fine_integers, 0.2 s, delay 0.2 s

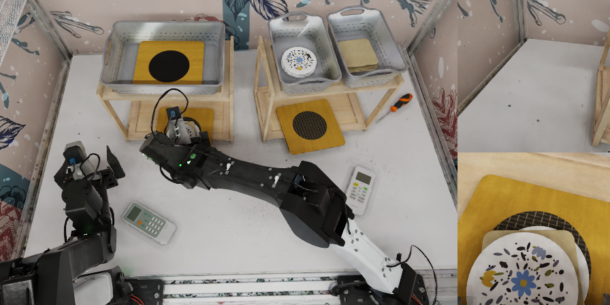R 381 168 56, 76 12 -64, 19 -98 4, 92. L 312 389 109, 92 33 -21, 33 -94 -4, 93. Camera -23 50 808, 44 -1 -90, -2 -100 0
38104,16787,5565,-27918,-2924,-13079,9194,31195,38885,10905,-22400,-3421,-18057,9320

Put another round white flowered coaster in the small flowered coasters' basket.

39527,17701,5768,-27564,-2779,-13159,9302,31206,38881,10894,-22384,-3423,-18062,9320
